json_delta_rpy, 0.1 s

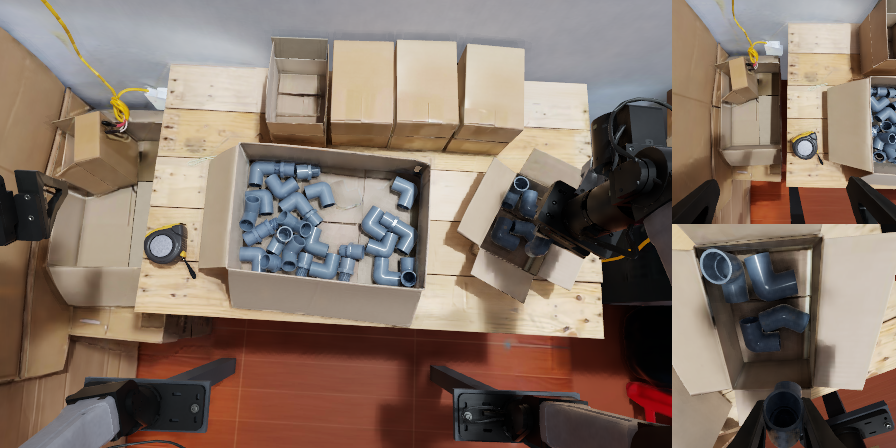R 286 -319 120, -2 1 -100, -50 -87 0, 26. L 280 352 301, 50 0 -86, 0 -100 0, 92. Camera 154 -2 753, 21 0 -98, 3 -100 0

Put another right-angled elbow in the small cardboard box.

{"right": {"grip": 0.21}}
